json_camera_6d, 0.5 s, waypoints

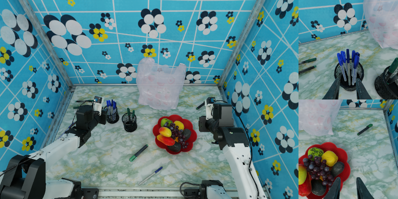R 264 98 749, 0 -8 100, 100 -1 0, 25. L -251 55 876, 21 -41 89, 96 24 -12, 25. Camera 885, -1 -63 -77
{"right": {"position": [0.264, 0.098, 0.749], "rotation": [-0.006, -0.996, -0.084, 1.000, -0.006, -0.004], "gripper": 0.025}, "left": {"position": [-0.251, 0.055, 0.876], "rotation": [0.168, -0.878, -0.447, 0.963, 0.243, -0.116], "gripper": 0.025}}

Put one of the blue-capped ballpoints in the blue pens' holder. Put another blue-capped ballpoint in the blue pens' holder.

{"right": {"position": [0.264, 0.098, 0.749], "rotation": [-0.006, -0.996, -0.084, 1.000, -0.006, -0.003], "gripper": 0.025}, "left": {"position": [-0.362, 0.114, 0.902], "rotation": [0.399, -0.898, 0.187, 0.916, 0.399, -0.039], "gripper": 0.026}}
